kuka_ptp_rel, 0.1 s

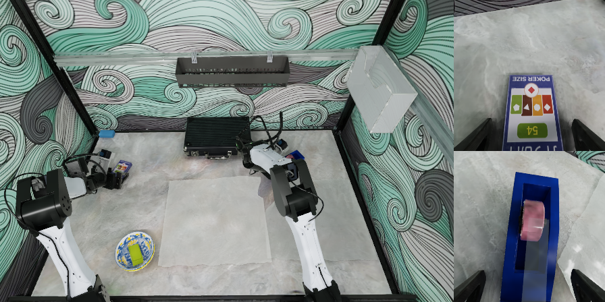R joints 20 140 109 -52 46 70, 496 -256 41, 32 -65 -69, -83 -55 13, 93. L joints 22 125 67 13 32 28, 501 403 17, 75 -29 -60, -34 -94 2, 85. Camera -131 -61 896, 65 1 -76, 0 -100 -1

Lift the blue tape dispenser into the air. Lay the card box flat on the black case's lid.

R: PTP_REL {A1 -0.23, A2 0.19, A3 -0.26, A4 0.50, A5 -0.16, A6 -0.15}
R: GRIP(53.0)
L: PTP_REL {A1 -0.16, A2 0.55, A3 0.51, A4 0.27, A5 0.00, A6 -0.09}
L: GRIP(44.8)
